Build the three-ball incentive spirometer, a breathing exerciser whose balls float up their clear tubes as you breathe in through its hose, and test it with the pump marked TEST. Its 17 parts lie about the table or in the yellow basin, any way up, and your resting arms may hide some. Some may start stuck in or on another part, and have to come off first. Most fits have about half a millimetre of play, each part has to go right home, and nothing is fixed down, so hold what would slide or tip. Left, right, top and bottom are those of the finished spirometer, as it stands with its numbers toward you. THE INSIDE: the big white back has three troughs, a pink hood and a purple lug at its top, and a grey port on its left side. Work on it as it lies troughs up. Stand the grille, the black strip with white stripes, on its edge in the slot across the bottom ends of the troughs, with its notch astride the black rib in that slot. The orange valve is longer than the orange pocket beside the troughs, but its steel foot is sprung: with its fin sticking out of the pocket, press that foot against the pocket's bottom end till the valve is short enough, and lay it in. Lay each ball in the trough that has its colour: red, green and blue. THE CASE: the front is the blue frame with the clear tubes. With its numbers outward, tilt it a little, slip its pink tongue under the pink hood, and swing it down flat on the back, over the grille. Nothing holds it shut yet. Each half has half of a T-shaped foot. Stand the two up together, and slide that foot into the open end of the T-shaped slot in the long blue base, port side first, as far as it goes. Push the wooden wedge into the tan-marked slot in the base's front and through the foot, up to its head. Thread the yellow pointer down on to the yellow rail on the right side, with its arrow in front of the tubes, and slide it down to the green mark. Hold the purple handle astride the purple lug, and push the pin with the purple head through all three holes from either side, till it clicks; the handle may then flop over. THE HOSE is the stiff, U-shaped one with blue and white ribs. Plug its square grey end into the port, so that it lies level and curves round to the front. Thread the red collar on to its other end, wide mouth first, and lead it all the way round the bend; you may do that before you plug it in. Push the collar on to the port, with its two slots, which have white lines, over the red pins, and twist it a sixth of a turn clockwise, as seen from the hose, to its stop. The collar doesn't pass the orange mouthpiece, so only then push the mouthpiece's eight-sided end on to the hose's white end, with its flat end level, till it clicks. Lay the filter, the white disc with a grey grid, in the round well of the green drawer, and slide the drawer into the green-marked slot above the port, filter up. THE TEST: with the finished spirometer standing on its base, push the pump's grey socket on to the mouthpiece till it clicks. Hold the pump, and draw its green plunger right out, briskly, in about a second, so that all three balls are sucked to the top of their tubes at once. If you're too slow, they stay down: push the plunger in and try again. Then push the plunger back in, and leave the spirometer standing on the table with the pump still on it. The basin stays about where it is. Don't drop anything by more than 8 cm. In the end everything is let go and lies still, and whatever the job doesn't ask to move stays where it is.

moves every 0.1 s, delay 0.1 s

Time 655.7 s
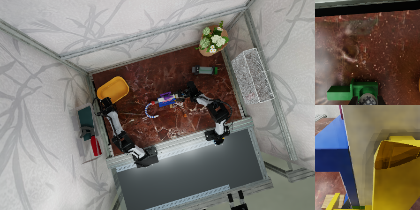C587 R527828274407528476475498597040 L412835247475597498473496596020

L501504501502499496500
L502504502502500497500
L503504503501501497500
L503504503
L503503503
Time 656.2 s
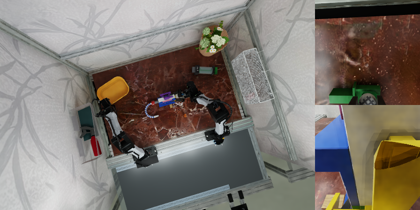C587 R527828274407528476475498597040 L412835246477597498472495596020

L502503503
L502503503
L501503502
L500502502
L500502501
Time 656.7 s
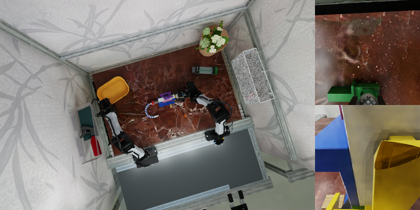C587 R527828274407528476475498597040 L412835247479598499472495596020

L499502501
L499503500
L500503500
L500504499
L500503499
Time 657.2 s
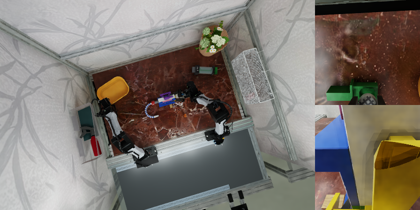C587 R527828274407528476475498597040 L412835247479598500472494596020

L500502500
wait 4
L500502499
L500503499
L500504499
L500505499
L499506499500499499500
L498506499
L498505499
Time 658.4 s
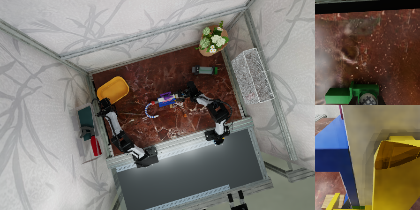C587 R527828274407528476475498597040 L412836247480598499472496596020

L497503500
L497501501501500501500
L498501502501500502500
L498501502501500504500
L499501502500500506500
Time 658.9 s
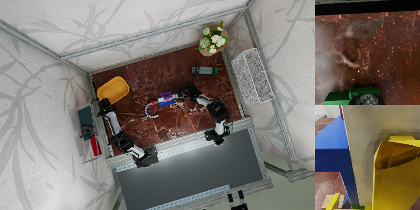C587 R527828274407528476475498597040 L412837247480598498471496596020

L500501501499500507500
L500501499498500508500
L501500500499500508500
L501499500499499509500
L501498500499499509500
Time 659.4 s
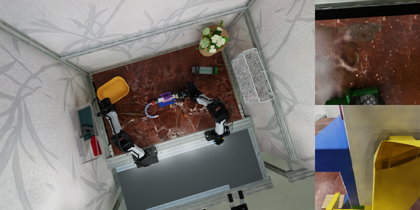C587 R527828274407528476475498597040 L411838247474597497473496596020

L501498500500499509500
L501498500501499507500
L501498500501498505500
L501498500502498503500
L501498500502499503500
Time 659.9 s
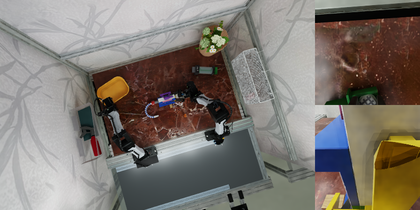C587 R527828274407528476475498597040 L411838247468595495473496596020

L501498500501499503500
L502498500
L501498500
L501498500
L502498500
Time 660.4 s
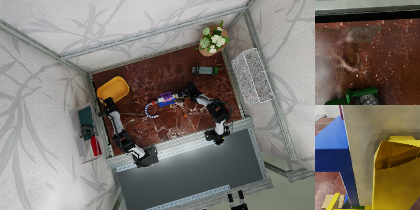C587 R527828274407528476475498597040 L411838247466594495472495596020

L502498500
L501499500
L501499500
L502499500
L501499500500500499514
L501499500500500500508
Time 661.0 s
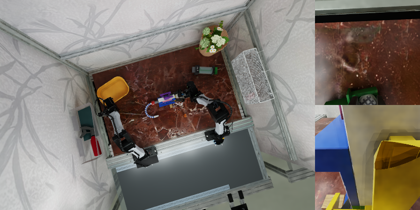C587 R527828274407528476475498597040 L411838247466594495472494596022

hold
hold
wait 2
L500495500
L500491500
L502483500
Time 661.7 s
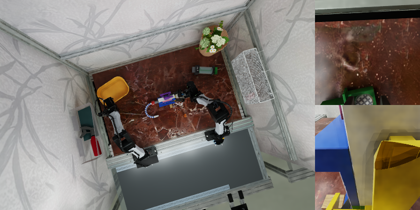C587 R527828274407528476475498597040 L411838246466594495472495596028

L503476502
L504469505
L504465507
L502474506
L500484503
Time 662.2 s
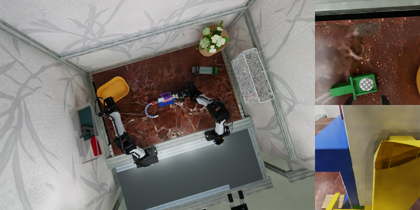C587 R527828274407528476475498597040 L414830247466594495472495596028

L498493501
L497495502
L496495503
L496495504
L496496504
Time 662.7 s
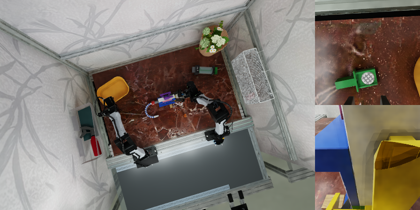C587 R527828274407528476475498597040 L414828246466594494472496596028

L496497503
L497499501
hold
hold
hold
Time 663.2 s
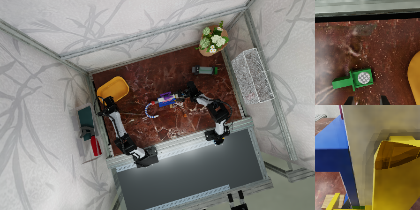C587 R527828274407528476475498597040 L414827247466594496472494596028

L505502508
L511503517
L516504524
L519510525
L515515514496499498500
L508515506495498498500
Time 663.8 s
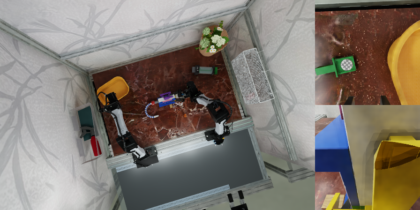C587 R527828274407528476475498597040 L418825256464593500474490596028

L504512505496498498500
L501511506496499499500
L499511506496499499500
L500512505496500499500
L500513505496500499500
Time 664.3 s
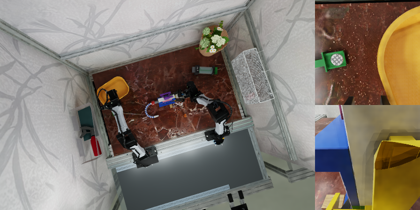C587 R527828274407528476475498597040 L418825260465594499472490595028

L501513505496500499500
L500512506496500499500
L501513504495500499500
L501513504495500499500
L501514503495500499500
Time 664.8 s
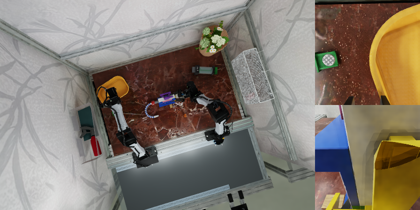C587 R527828274407528476475498597040 L417824264465594499472490595028

L502514502496501499500
L502515500496501499500
L503514498496501499500
L503514498496501499500
L503514498496501499500
L503515498496500499500
L502514498496500498500
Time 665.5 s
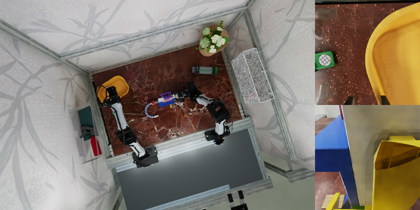C587 R527828274407528476475497597040 L417824265464593499472490595028

L502514498496500498500
L503514498497500497500
L503514497498500497500
L503513497498500497500
L503513497498500497500
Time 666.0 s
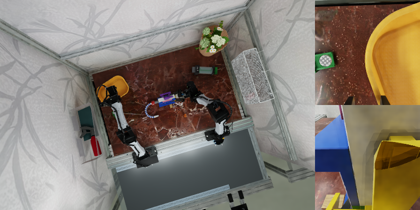C587 R527828274407528476475497597040 L417824265463593498472492596028

L503513497498500497500
L503513497498500497500
L503513497498500497500
L503513497498500497500
L502509498499500498500
L502505499
L501501499500500499500
L500497500
L500493500
L500488500
L500484500
L500479500
L503476488502500501506
L505474477502501502506
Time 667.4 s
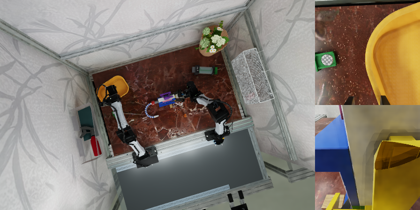C587 R527828274407528476475497597040 L417824265465593496472494596029

L505478471504508505500
L501478475508514509500
L496479485511520513500
L490478495514523515500
L486478501515524517500
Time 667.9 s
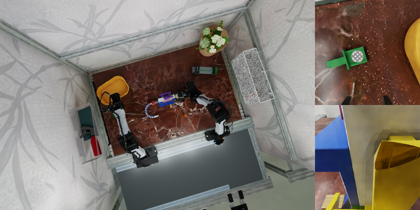C587 R527828274407528476475497597040 L423826251464593497484497599033

L485479502515525518500
L484479501515525518500
L483478500515525518500
L483476502516525518500
L485476504517525518500
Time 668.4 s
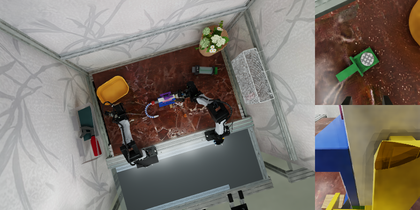C587 R527828274407528476475497597040 L423831242456589514515491599033

L487476505517526518500
L488476505517526518500
L488476506517527518500
L488475507517527518500
L489474507517528518500
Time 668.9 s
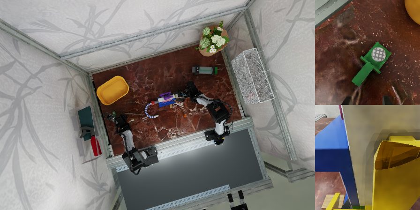C587 R527828274407528476475497597040 L422835234454582534543487589033

L490472507517528519500
L491472507517529520500
L492471507518529520500
L492470508517528520500
L492468509517526520500
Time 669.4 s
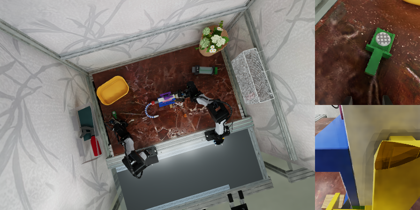C587 R527828274407528476475497597040 L421839228459575552568486572033

L492467512516523519500
L493467514515518517500
L493469513513515515500
L494473509512514514500
L494478505511514513500
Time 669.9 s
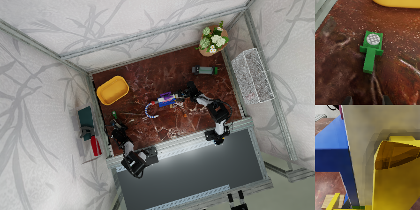C587 R527828274407528476475497597040 L420838227464566566582488556033

L495481502510514513500
L496480504509514513500
L496477507509511512500
L495476510509508511500
L495477509508506510500
